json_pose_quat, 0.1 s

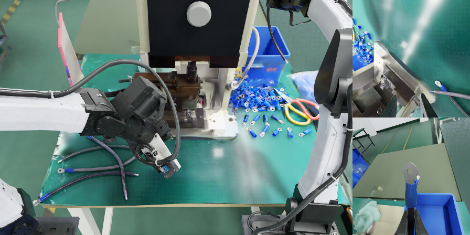R 589 -308 305, 89 24 -39, 14 -96 -26, 7. L 200 -4 117, 34 -48 -80, -35 73 -59, 29. Camera -252 -15 708, 67 -2 -74, -2 -100 2
{"right": {"position": [0.589, -0.308, 0.305], "rotation": [0.150, -0.834, 0.009, -0.530], "gripper": 0.007}, "left": {"position": [0.200, -0.004, 0.117], "rotation": [0.116, -0.225, 0.923, -0.290], "gripper": 0.029}}

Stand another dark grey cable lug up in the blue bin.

{"right": {"position": [0.634, -0.322, 0.321], "rotation": [0.121, -0.798, 0.034, -0.589], "gripper": 0.000}, "left": {"position": [0.204, 0.028, 0.128], "rotation": [0.126, -0.251, 0.927, -0.251], "gripper": 0.028}}
